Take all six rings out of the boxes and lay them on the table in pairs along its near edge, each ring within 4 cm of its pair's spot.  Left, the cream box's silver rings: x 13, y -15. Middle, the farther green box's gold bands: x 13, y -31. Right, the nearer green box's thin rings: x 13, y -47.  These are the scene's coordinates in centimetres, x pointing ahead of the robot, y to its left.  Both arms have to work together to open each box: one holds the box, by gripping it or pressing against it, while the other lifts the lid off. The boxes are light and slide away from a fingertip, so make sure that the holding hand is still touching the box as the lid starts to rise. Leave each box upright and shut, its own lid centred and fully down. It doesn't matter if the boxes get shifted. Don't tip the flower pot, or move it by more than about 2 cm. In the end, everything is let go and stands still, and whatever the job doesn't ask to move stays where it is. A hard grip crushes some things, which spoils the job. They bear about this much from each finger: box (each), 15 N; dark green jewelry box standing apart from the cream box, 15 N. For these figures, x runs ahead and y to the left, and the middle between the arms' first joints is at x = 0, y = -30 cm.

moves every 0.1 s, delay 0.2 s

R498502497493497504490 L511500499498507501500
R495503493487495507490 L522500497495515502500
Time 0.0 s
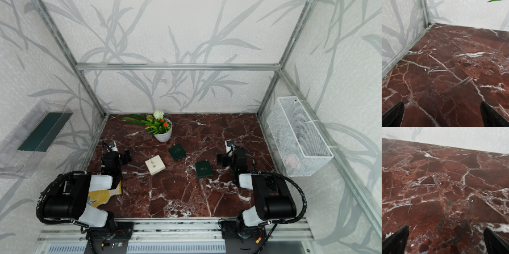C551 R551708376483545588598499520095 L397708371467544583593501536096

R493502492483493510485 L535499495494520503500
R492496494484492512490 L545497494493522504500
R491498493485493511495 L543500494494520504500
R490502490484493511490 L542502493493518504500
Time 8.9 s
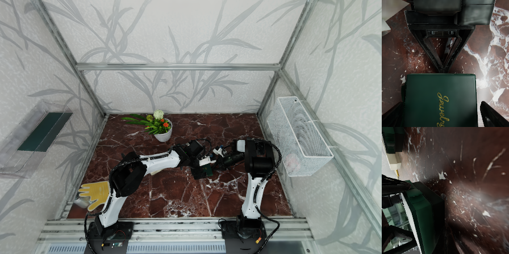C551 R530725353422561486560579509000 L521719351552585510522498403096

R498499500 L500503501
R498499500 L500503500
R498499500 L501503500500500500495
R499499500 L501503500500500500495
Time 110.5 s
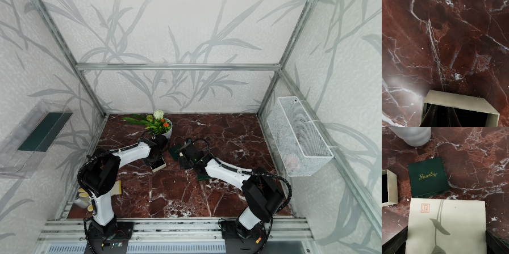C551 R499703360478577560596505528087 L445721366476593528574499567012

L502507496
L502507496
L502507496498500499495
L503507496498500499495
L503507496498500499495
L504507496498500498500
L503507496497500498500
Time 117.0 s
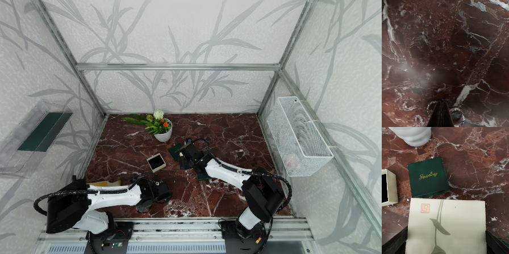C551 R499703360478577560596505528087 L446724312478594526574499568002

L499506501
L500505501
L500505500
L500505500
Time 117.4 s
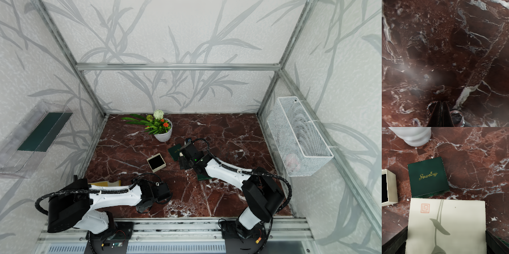C551 R499703360478577560596505528087 L446725312478594527574498567002

L500505500500500501511
L500505500500500501511
L500504499499500501508
L497504496
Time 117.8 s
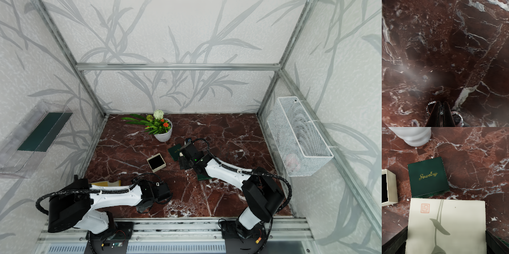C551 R499703360478577560596505528087 L447725312478593528574497567008

L497504496
L497504496
L497504496
L498504496
L498504496
L498504496
L498504496
L497504496
L498504496
L498504496
L498504496
L498504496
L498504496
L498504496
L498504496
R490499498500496503500 L498497496
R480498495501492505500 L498490496
R467497493501489508500 L498481496
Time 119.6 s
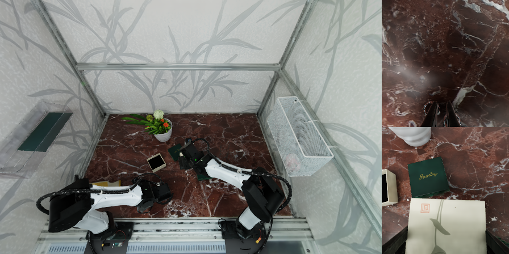C551 R499703360478577560596505528087 L447725313478593529574497567012

R455497490502487509500 L498472496
R459498491502489507500 L500471498
R456499493502490507500 L499469497
R454496495502491507500 L496470494
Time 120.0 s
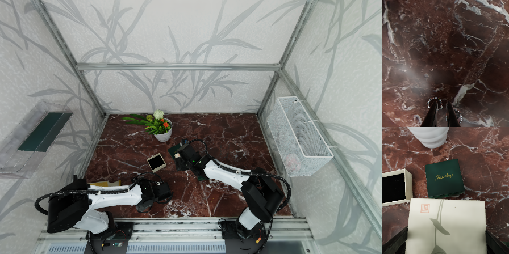C551 R491702357469575558592510537087 L447722312477593528574498567012

R450493496503491509500 L496470492
R447496498503491509500 L497474492500507500500
R448501500502491509500 L497480492501514500500
R457503503502493508500 L496485493501515501500
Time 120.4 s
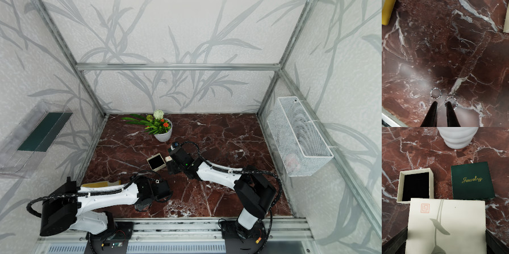C551 R479702354460573555588514546087 L447715312478594528574498567012

R465508507501496506500 L495490494502519502500
R471510510502498505500 L493492495502521504500
R475510511502499504500 L494492497503519503500
R478510510501499504500 L498491499504519502540
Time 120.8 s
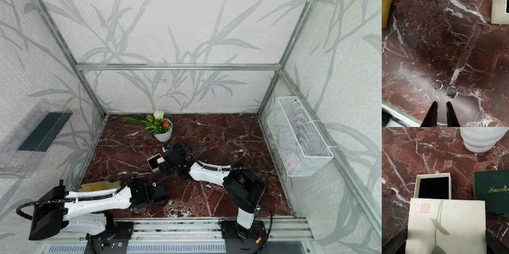C551 R468705354453571553584517551087 L448712309484594531582495556012

R481508509501499504500 L499492500505519501540
R481506510502499504500 L499493500505518501523
R483506509501500504500 L499492501505516501500
R486504507501500503500 L500492503504511501500
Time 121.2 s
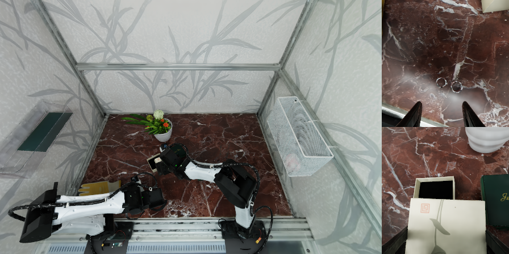C551 R464709356453570553584518552087 L447712307489593534591496542052

R487503506 L501493502504511501540
R487503506501500503500 L500494502504513500540
R486505507 L500494501505515500524
R487507507 L500492501505516500500
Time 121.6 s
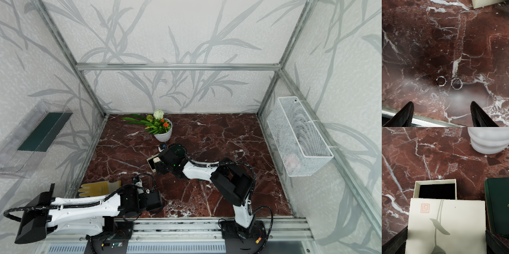C551 R462711358452570553584518552087 L447711306492593537595496532082

R488505505 L502492502505513500500
R490503504 L501493503504508500500
R491500504 L501494504503505500500
R491500503 L501494504503504500500
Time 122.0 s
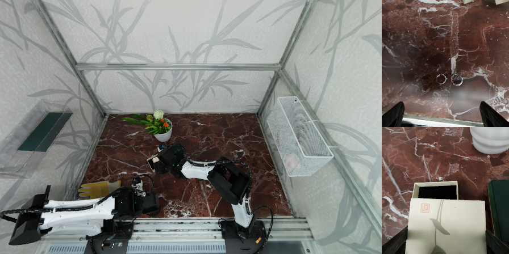C551 R461713359452570553584518552087 L447711304497592539598495520095

R492501503 L501494504503503500500
R492501503 L500494504503502500500
R493501502 L500495503503502500500
R495500501 L500496503
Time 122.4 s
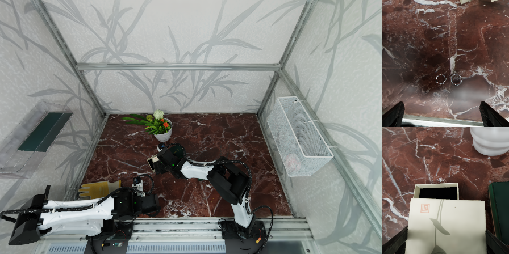C551 R460713359452569554584518552087 L447711305497592539598495518095

R497499500 L501497502
R498499499
hold
hold
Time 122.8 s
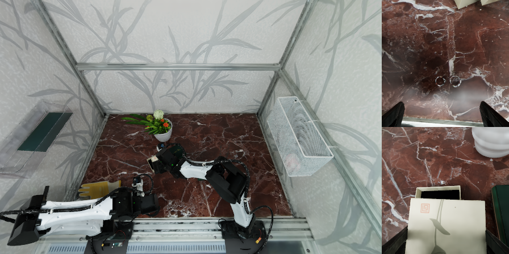C551 R459713360451568554583520552087 L447710305498591541599495516095

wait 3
R497502502500499499500
R494503504500498499500
R490503505
R490503505
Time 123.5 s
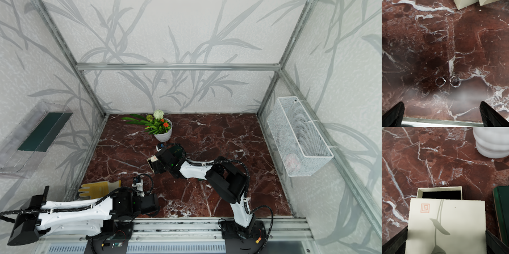C551 R457712360450568554583520552087 L447709306498591542599495516095

R490503504
R491504503
R493506501499499497500
R494507501498499497500
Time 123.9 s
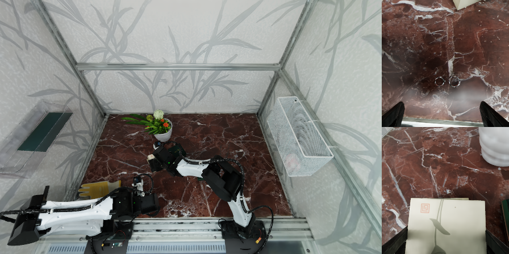C551 R453712363448567554582521553087 L447709306498591542599495516095

R496508501498500495500
R496507500498500494500
R498508499498500493500
R500510499498500491500
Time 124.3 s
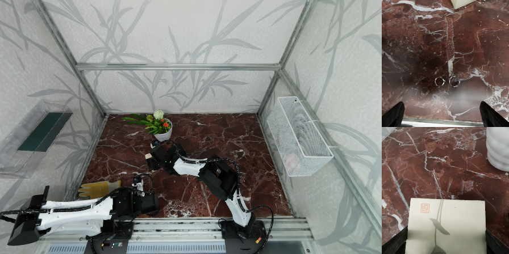C551 R449712364448567553582521553087 L447709306498591542599495516095

R503512499497500489500
R504512500497501488500
R506512499497501487500
R507513498498501487500
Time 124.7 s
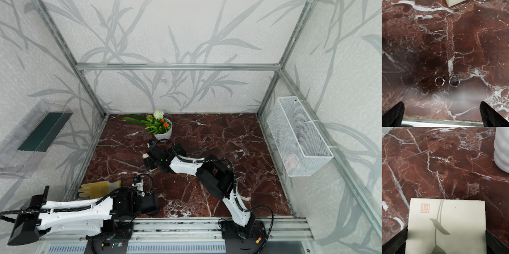C551 R446712364450569552582519553087 L447709306498591542599495516095

R508514497498500486500
R509515498497500486500
R509515498497500486500
R509515498498500485500
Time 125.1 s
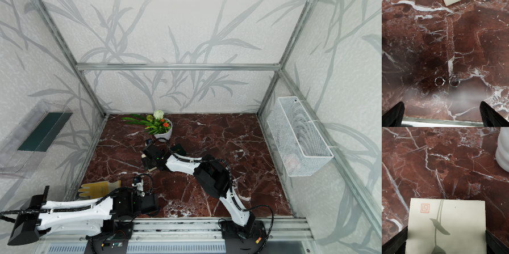C551 R444713365455573551584514553087 L447709306498591542599495516095

R510517497498500485500
R511518497498499486500
R512520497498499486500
R512519498498500487500
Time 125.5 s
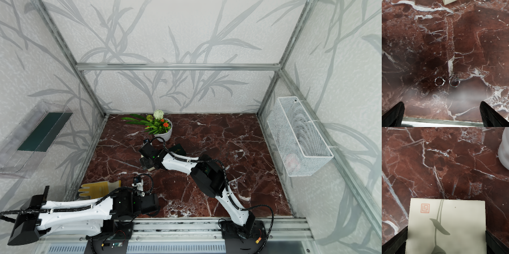C551 R443715365461578550585509552087 L447709306498591542599495516095

R512513498499500489500
R513508497499500491500
R513505497500499493500
R512504498500499494500
